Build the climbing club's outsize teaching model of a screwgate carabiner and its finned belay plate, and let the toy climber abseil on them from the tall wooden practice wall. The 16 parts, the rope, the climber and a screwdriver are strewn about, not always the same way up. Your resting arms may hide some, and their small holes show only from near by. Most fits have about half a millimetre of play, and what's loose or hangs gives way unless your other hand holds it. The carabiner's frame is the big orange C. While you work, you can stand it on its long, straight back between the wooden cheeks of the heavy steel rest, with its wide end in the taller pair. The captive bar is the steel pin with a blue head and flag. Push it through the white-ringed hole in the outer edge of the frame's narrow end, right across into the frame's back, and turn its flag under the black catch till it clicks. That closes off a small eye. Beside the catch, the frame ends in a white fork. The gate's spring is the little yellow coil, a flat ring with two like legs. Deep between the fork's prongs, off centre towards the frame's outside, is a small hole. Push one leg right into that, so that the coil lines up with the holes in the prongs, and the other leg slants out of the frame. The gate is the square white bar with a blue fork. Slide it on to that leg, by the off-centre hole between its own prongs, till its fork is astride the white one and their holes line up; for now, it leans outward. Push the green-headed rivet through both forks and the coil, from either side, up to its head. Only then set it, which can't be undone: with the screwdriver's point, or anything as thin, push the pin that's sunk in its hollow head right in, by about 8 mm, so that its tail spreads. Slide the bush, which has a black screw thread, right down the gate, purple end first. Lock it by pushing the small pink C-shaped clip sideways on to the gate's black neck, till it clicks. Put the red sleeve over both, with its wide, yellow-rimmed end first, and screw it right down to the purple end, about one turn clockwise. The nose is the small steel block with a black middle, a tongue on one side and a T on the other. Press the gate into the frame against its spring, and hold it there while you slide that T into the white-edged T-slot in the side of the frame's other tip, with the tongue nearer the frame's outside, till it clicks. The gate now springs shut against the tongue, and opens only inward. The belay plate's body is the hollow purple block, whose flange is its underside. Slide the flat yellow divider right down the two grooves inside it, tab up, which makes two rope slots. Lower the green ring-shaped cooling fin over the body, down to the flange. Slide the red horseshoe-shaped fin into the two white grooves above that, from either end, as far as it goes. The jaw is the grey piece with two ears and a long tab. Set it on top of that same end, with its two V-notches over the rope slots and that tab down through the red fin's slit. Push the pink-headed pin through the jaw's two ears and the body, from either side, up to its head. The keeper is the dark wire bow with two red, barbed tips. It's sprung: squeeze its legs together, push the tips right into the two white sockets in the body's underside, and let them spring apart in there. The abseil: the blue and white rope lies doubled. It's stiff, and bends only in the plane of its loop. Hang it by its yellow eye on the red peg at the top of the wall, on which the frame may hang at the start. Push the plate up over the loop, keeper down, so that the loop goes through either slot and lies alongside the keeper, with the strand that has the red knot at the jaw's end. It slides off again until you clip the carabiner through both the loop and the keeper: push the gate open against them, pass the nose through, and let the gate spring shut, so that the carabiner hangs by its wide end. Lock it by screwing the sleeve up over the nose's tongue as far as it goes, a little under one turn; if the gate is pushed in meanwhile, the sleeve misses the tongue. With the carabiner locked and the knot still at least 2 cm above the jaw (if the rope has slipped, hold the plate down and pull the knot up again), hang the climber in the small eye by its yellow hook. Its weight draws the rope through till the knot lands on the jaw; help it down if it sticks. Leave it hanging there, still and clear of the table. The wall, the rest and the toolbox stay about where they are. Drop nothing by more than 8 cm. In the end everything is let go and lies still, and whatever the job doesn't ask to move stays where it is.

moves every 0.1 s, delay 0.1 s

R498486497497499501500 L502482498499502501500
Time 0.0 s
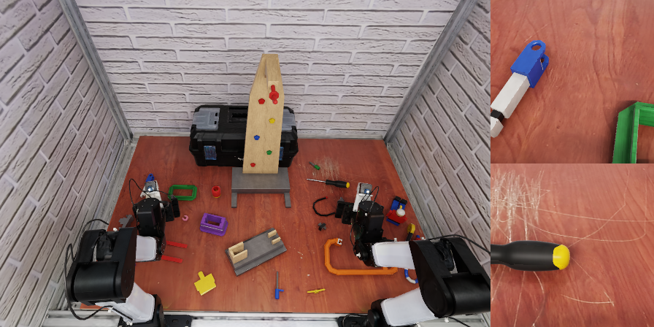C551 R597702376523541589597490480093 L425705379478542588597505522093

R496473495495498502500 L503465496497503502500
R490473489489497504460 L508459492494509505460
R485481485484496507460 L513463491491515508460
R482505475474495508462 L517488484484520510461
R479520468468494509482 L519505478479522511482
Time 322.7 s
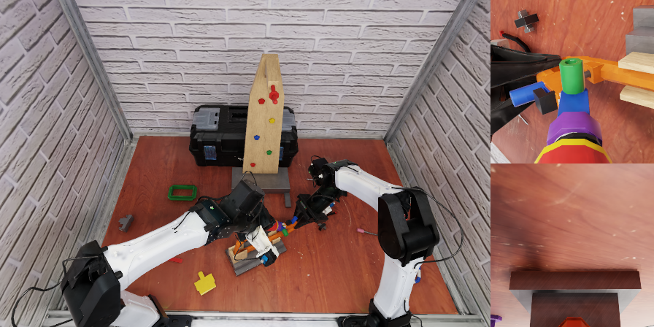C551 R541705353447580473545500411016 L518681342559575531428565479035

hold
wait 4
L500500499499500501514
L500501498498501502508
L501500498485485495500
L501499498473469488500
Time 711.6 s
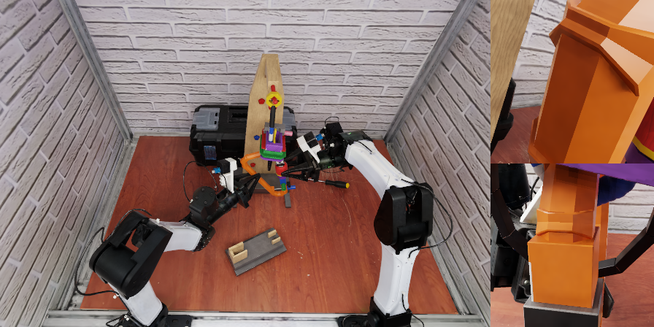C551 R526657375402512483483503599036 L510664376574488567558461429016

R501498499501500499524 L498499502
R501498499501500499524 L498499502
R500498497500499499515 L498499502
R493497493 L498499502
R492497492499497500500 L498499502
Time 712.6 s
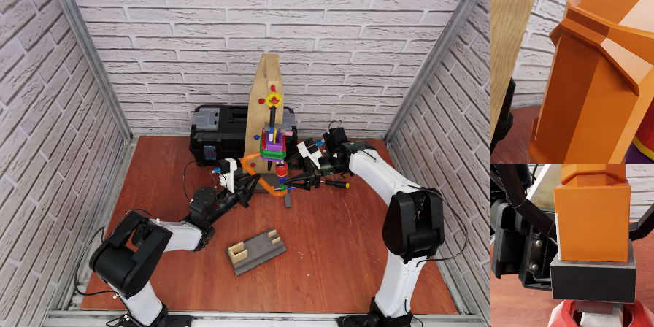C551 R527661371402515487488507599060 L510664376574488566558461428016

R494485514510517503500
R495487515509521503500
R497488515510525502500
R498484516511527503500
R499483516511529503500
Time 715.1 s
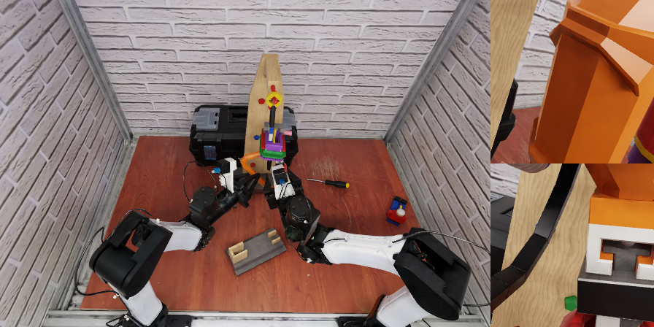C551 R524661376486499599596475514060 L510664376573488567559461429016

R513484502511531508500
R513484500509523508500
R513486499507515508500
R512487498506509508495
R509489499505506507495
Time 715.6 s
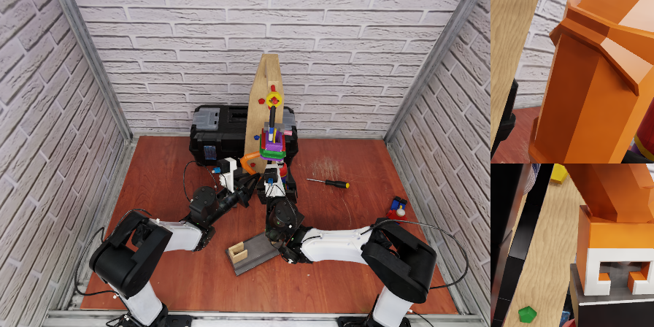C551 R525659376511492599596474487059 L510664376573488567559461429016

R506491500504504507494
R504493500504503506494
R502495500503502505494
R501498500502501503494
R500499500501500502494
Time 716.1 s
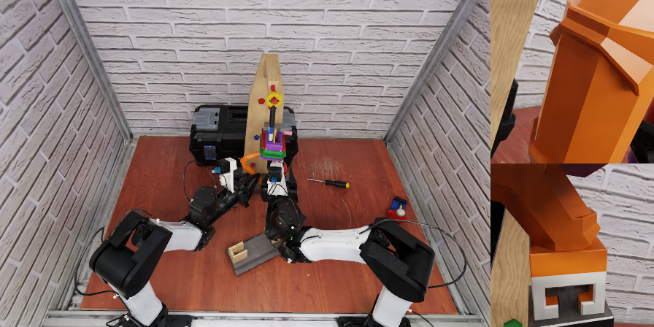C551 R528657376516489598596479482048 L510664376573488567559461429016

R499499500501500501494
R499500500500499500494
R499501500500499500494
R500501500500500499494
R500501500500500499494
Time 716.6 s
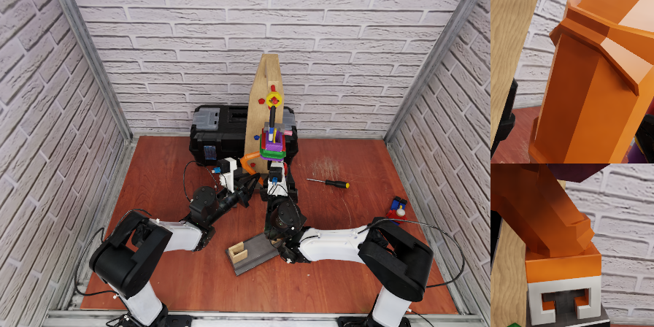C551 R527656376516488598596481481037 L510664376573488567559461429016

R501501501500500499494
R501501501500500500495
R501501501500500500495
R501501501500500500507
hold
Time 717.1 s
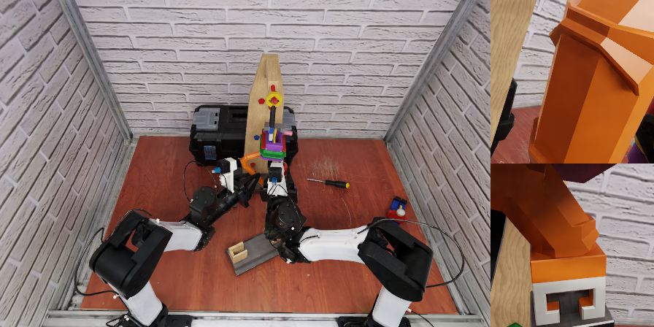C551 R527656376516488598596481482036 L510664376573488567559461429016

hold
hold
R501500500498493499500
R502500501497486499500
R501500500496480499500
R501500500494477499500
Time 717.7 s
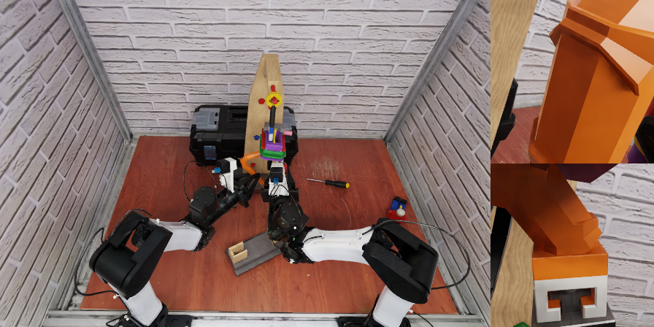C551 R527656376509489599597480489036 L510664376573489567559461429016

R499500500494476500500
R499500499494475500500
R500499499494475501500
R500500498493475501500
R500500497493476501500
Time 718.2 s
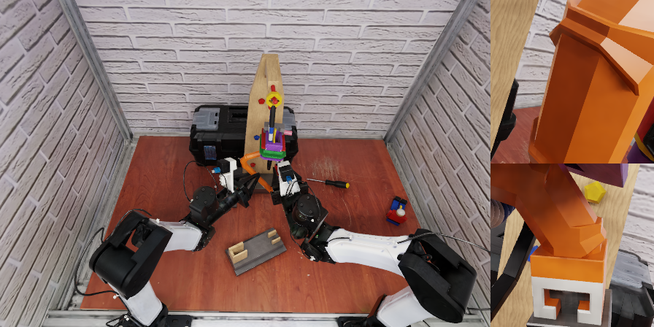C551 R526656376477495597595478521036 L510664376573489567559461429016

R500500496493476500500
R500500496494476500500
R501500495494476500500
R501500495494476500500
R501501494493476500500
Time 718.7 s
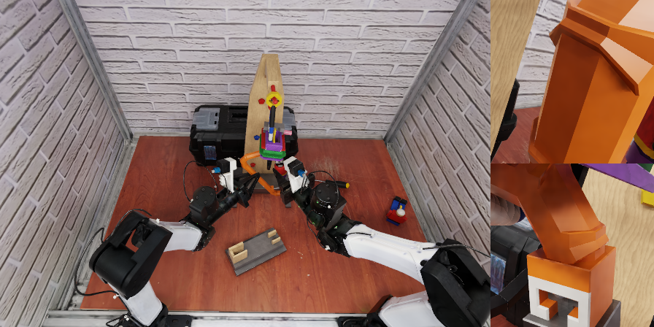C551 R525656377449501586584481551036 L510664376573489567559461429016

R501500494493476500500
R501500495493476499500
R501500495493476499500
R501501495493476499500
R500501496493476499500
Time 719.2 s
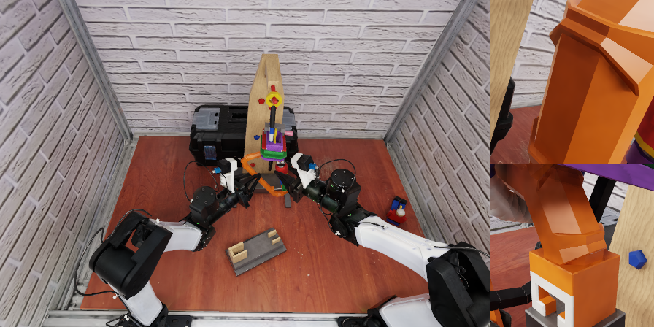C551 R525656375425506566564485575036 L510664376574488566558462428016

R500501496493476499500
R500501496493476499500
R500501496494476498500
R501501495494475498500
R501501494494475498500
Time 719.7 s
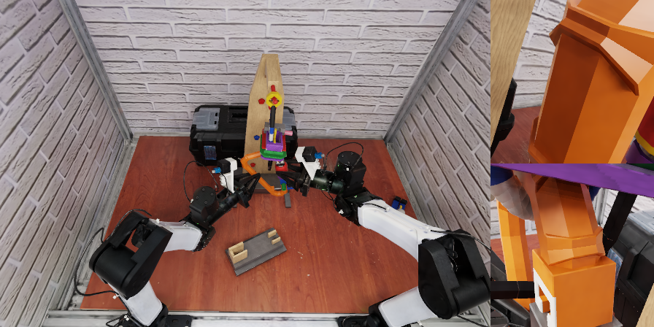C551 R525656375409510539538491592036 L510664376573488567559462429016

R502501493494475498500
R502501493494475498500
R503501492494475499500
R503501492493475499500
R504501491493476499500 L502500498
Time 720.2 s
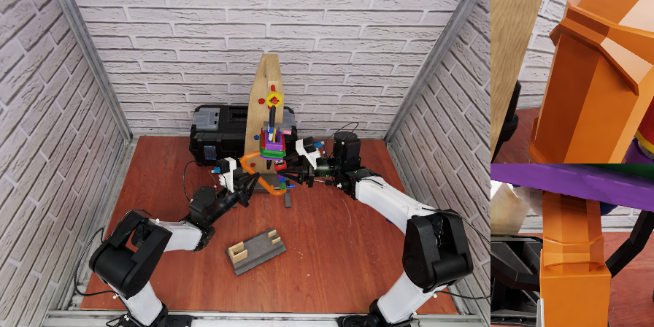C551 R524656376401513508508496600036 L510664377572488568560461430016

R505501490492476499500 L503500498
R508501488494484500500 L504500497
R510501486494490500500 L505501495
R510502485495494501500 L506500495500503500490
R510502487495498501500 L505501495
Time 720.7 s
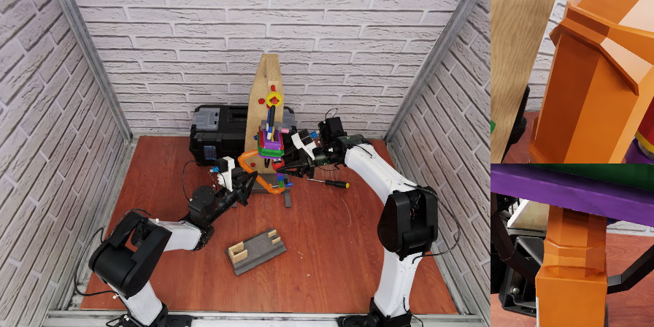C551 R523655377402514485485499599036 L509664377571488569561461431016

R508501490496499501500 L503501498
R505501494496500500500
R504501495496500500500
R503501497497500500500
R503501498497500500500 L498500502
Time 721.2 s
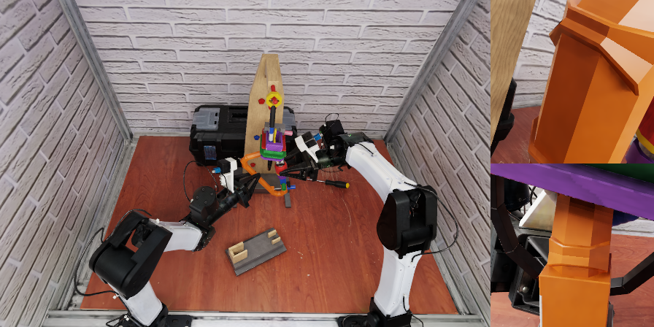C551 R524656374402513484484500599036 L510664376574488567559461429016

R502501499 L497500503
L496500503
L496500504
L496500503
L497500503
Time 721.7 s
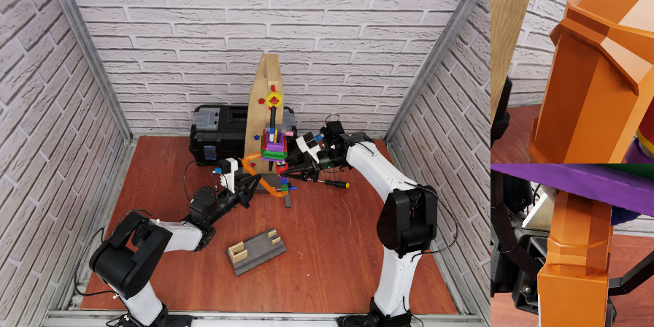C551 R525655374402513483483501599036 L511664375574488566558461428016

L498500502
L498500502
L498500502
R500501501500500499524 L498500501
R500501501500500499524 L499500501
